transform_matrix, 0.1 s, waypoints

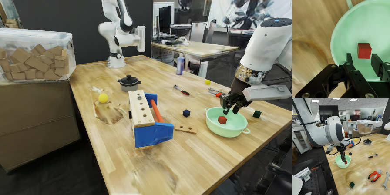R 397 10 72, 15 -12 -98, 54 84 -2, 38. Camera 217 594 426, 69 -53 -49, -61 -79 -1
matrix: -0.827 0.541 0.154 0.397 0.529 0.841 -0.117 0.010 -0.192 -0.015 -0.981 0.072; gripper: 0.038

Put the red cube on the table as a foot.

matrix: -0.832 0.527 0.172 0.411 0.516 0.850 -0.108 0.016 -0.203 -0.001 -0.979 0.065
